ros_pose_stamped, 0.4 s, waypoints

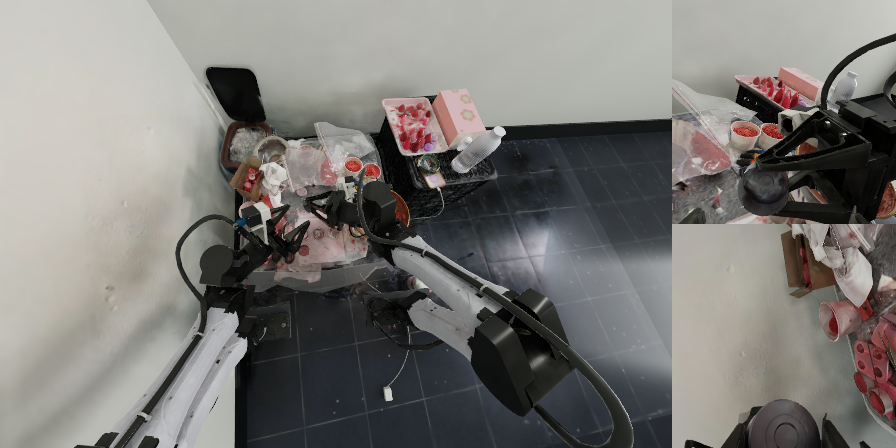R 310 23 176, 40 88 -26, -25 -17 -95, 39. L 275 65 199, 65 -76 -3, -72 -63 28, 75. Camera 112 2 654, 28 -8 -96, -11 -99 5
right_pose: {position: {x: 0.3105, y: 0.0230, z: 0.1758}, orientation: {x: -0.760, y: 0.229, z: -0.078, w: 0.603}}
right_gripper: {position: 0.0387}
left_pose: {position: {x: 0.2749, y: 0.0653, z: 0.1986}, orientation: {x: 0.687, y: -0.205, z: 0.585, w: 0.378}}
left_gripper: {position: 0.0745}

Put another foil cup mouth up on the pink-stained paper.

right_pose: {position: {x: 0.2942, y: 0.0193, z: 0.1787}, orientation: {x: -0.752, y: 0.240, z: -0.041, w: 0.613}}
right_gripper: {position: 0.0323}
left_pose: {position: {x: 0.2725, y: 0.0626, z: 0.1879}, orientation: {x: 0.699, y: -0.198, z: 0.568, w: 0.387}}
left_gripper: {position: 0.0749}
